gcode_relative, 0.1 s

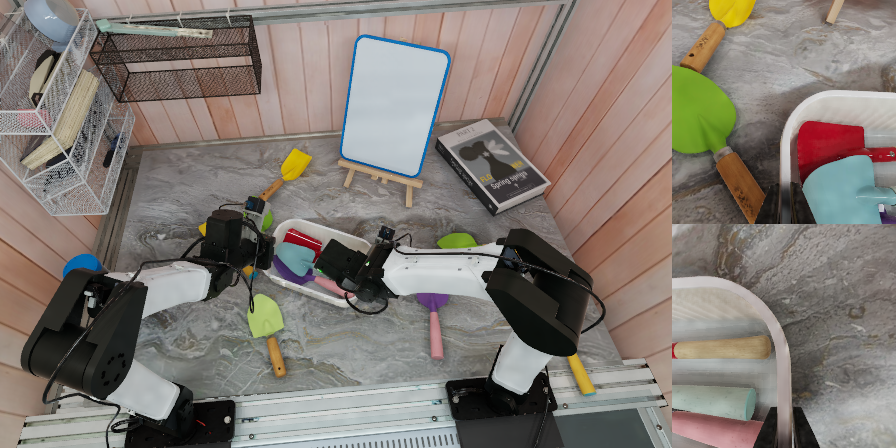R 254 -77 55, 48 -8 -87, -42 -89 -15, 7. L 362 134 70, 64 -42 -64, -44 -89 14, 6. Camera -116 1 846, 55 -2 -84, -8 -100 -2

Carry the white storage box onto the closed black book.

T1 G91 G1 X-0.1 Y1.9 Z12.4 A0.0 B0.2 C0.0 S0.0
T2 G91 G1 X2.4 Y-1.3 Z12.3 A0.0 B0.0 C0.0 S0.0
